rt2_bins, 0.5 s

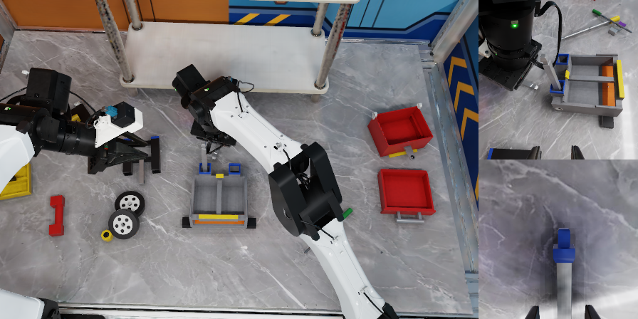R 439 -3 20, 27 -7 -96, -25 -97 -1, 34. L 316 139 178, 14 -81 -57, -99 -16 0, 23. Camera -43 -40 890, 43 -1 -90, 2 -100 2

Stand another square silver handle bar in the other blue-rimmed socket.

0 128 128 128 128 128 128 160 128 128 128 128 128 128 191
